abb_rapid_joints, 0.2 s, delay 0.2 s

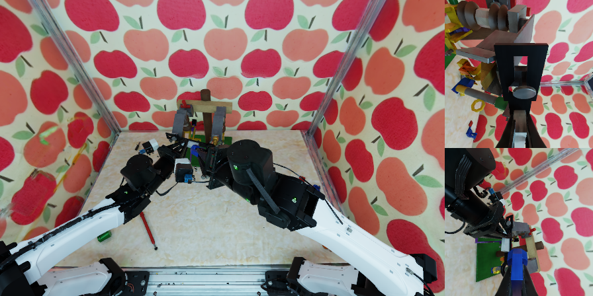R joints 57 71 86 -30 13 -57, 239 -1 423, 71 66 -26, 50 -21 84, 10. L joints -35 73 48 24 -5 -88, 358 73 324, 87 -49 0, -2 -3 100, 12. Camera -59 -56 798, 65 0 -76, 0 -100 0
T_ROB_R: MoveAbsJ [57.3,71.1,85.7,-29.9,13.2,-56.7], vmax, fine, tool0;
T_ROB_R: g_MoveTo 9.8;
T_ROB_L: MoveAbsJ [-35.1,73.1,48.0,24.5,-5.4,-88.4], vmax, fine, tool0;
T_ROB_L: g_MoveTo 12.2;

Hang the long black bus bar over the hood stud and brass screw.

T_ROB_R: g_MoveTo 0.0;
T_ROB_L: MoveAbsJ [-34.3,72.3,48.0,24.5,-4.1,-89.7], vmax, fine, tool0;
T_ROB_L: g_MoveTo 0.0;
